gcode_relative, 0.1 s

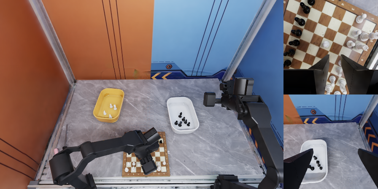R 352 -307 298, 78 0 -62, -1 -100 -1, 86. L 154 36 59, 9 -22 -97, -92 -40 1, 21. Camera -128 55 878, 65 0 -76, 0 -100 0

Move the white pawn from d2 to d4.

T2 G91 G1 X-6.6 Y3.7 Z0.0 A1.4 B0.5 C0.1 S20.7
